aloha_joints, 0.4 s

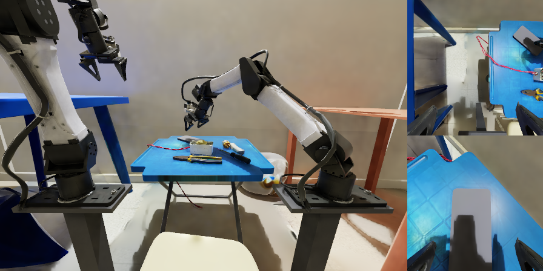R joints 36 143 129 -42 -5 -11, 492 64 82, 40 41 -82, 75 -67 3, 91. L joints 12 76 99 -84 7 10, 276 352 320, 51 -1 -86, 0 -100 1, 92. Camera -306 0 247, 97 0 -26, 0 -100 0
[0.218, 1.331, 1.735, -1.457, 0.123, 0.182, 1.00, 0.622, 2.496, 2.248, -0.733, -0.093, -0.197, 0.99]

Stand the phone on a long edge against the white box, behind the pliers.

[0.218, 1.331, 1.735, -1.457, 0.123, 0.182, 1.00, 0.628, 2.597, 2.223, -0.696, -0.086, -0.184, 1.00]
